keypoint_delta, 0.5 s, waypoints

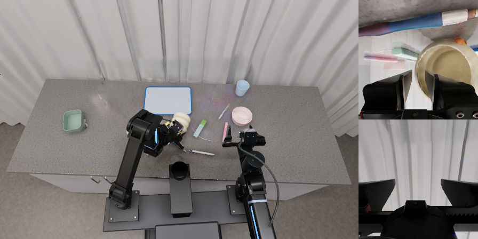R 259 811 409, -3 9 100, -100 -2 -3, 85. L 20 1061 510, 69 48 54, -61 -1 79, 21. Camera 1116, 0 87 49, 100 0 0

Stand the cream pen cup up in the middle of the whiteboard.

L506505504512503481487503514
